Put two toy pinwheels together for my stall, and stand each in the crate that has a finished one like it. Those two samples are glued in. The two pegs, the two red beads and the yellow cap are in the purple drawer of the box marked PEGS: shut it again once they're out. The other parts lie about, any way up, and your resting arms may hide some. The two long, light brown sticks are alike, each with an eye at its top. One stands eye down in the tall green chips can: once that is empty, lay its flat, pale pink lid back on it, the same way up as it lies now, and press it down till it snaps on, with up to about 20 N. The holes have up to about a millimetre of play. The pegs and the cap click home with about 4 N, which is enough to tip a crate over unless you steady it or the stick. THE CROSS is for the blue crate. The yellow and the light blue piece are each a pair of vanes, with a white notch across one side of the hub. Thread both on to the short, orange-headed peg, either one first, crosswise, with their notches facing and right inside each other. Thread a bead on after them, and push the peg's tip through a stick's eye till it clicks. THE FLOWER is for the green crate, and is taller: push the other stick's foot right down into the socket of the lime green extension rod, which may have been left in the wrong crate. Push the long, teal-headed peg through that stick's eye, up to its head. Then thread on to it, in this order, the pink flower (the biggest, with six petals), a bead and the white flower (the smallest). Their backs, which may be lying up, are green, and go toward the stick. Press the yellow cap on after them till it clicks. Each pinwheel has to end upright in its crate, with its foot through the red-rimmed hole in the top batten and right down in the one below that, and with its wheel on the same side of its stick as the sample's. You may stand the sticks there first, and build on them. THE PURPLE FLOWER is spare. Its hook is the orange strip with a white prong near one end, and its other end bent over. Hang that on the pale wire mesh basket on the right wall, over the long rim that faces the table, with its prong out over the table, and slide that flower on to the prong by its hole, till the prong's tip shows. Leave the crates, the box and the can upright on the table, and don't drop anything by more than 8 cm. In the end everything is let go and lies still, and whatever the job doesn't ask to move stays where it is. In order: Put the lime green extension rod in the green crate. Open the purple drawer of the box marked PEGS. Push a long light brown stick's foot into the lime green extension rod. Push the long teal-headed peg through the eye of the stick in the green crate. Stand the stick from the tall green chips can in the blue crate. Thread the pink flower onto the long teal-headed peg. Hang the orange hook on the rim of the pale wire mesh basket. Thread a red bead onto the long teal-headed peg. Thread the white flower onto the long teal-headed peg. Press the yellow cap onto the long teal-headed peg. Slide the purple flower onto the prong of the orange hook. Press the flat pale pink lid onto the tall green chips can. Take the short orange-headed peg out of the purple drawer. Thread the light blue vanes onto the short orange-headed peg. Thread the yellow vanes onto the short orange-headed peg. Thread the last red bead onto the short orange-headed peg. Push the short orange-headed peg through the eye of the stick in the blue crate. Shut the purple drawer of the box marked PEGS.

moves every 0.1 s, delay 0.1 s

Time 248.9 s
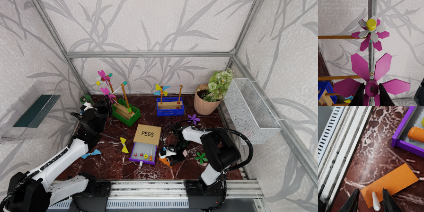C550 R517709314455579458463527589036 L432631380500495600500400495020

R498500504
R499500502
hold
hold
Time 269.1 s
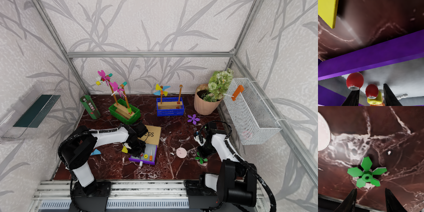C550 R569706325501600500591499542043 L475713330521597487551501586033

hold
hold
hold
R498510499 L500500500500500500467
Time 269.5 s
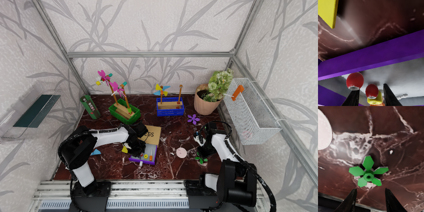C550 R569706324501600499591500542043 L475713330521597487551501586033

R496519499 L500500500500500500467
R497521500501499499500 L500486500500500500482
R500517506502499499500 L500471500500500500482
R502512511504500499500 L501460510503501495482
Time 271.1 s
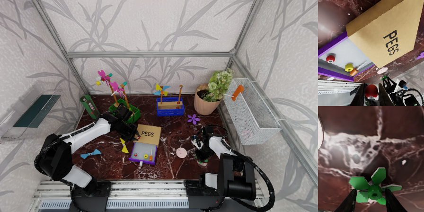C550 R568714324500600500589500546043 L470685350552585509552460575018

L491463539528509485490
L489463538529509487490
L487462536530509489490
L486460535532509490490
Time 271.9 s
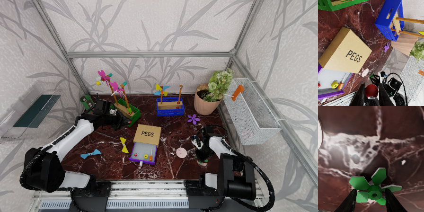C550 R568715324500600500589500546043 L458666366568562539548422541018

L480456525536507498490
L479456523536507499490
L479455521536506501490
L478455519537506503490
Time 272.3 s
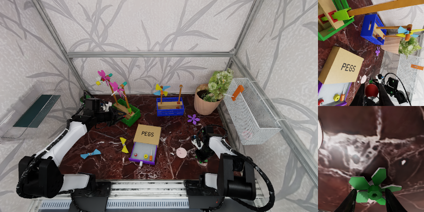C550 R568715324500600500589500546043 L450657371570549552548414517018

L478456516536505504490
L478456515537505506490
L478456513537505507490
L479456511536504508490
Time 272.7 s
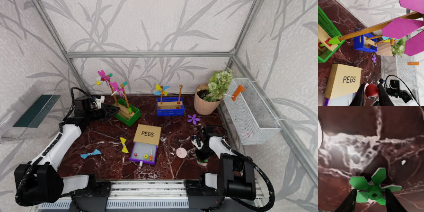C550 R568715324500600500589500546043 L442648373569537562551414493018

L485464509529504507490
L488466507527503507490
L489469507525503507490
L487470507525502507490
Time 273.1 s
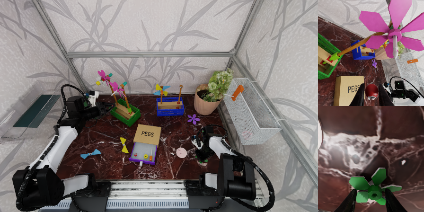C550 R568715324500600500589500546043 L438642374569528567556420476018

L489472506522502506490
L492474507520502506490
L494475507519502506490
L494475508518501506490
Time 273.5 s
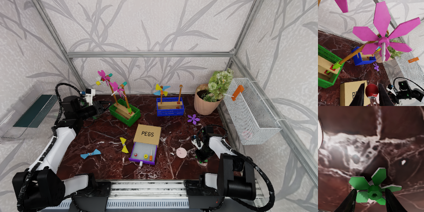C550 R568715324500600500589500546043 L436639375568523570559426467018

L494474508518500505490
L493474509518500505490
L493473509519500506490
L493476508517500505490
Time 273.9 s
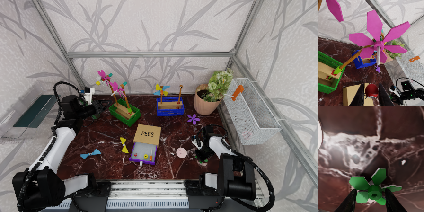C550 R568715324500600500589500546043 L435637376567520571561431462018

L495478507514500504490
L495481506512500503490
L496482506511500502490
L496482506511500502490
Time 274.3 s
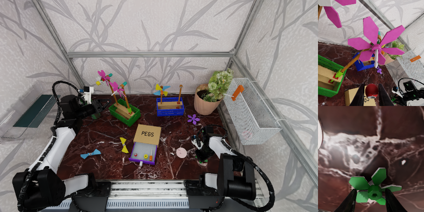C550 R568715324500600500589500546043 L435636376567518572562433459018

L496482506510500502490
L497484505509500502490
L498487504507501501490
L499490503505501501490
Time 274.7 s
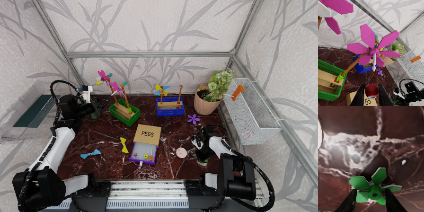C550 R568715324500600499589500546043 L434633377567515573563436455018

L499494503503500500490
L500498502
hold
L500502501
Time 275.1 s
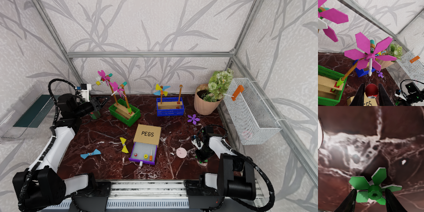C550 R568715324500600499589500546043 L434631378567512573563439452018

L500503500
L500502500
L500502500
hold
L500502500
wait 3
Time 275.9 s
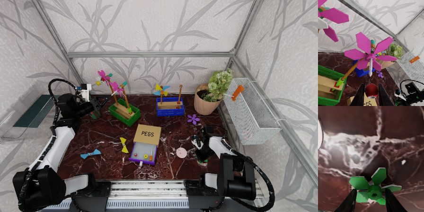C550 R568714324500600500589500546043 L433631378567512573563438453018

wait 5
R500500500500500500460 L503503502498501501490
R500500500500500500460 L506504504497501502490
R500491500500500500478 L506503507497501502490
R500484500500500500481 L506500508499502502490
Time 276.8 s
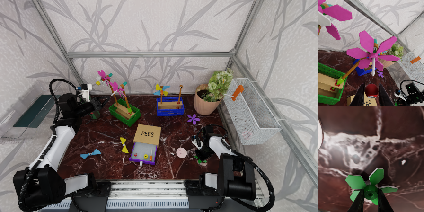C550 R568714324500600499589500546020 L434632379567515573563436455018

R500479500500500499481 L505498507
R500484499500500499481 L504497505
R500487496 L503497502
R500490494 L503496501
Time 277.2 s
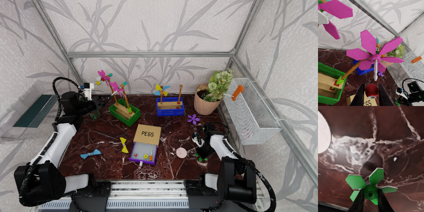C550 R568709325500600500589500546020 L435633381567516572563436456018

R500489496 L502495501
R500488497 L502495501
R501489498 L502495501
R501489498 L501496501
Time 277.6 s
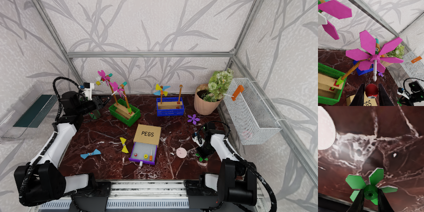C550 R568706325500600499589500546020 L435632381567516572563437455018

R501490498
R500493498
R500495498
R501498498
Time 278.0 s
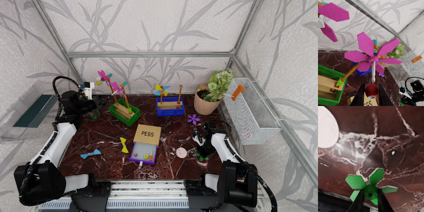C550 R568704324500600499589500546020 L435632381568516572563438454018

R501498499
R501498500
R501498500
hold
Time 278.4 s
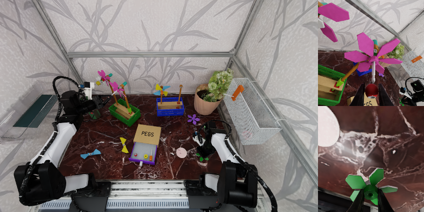C550 R568703324500600499589500546020 L435632381568516572563438454018

hold
hold
hold
hold
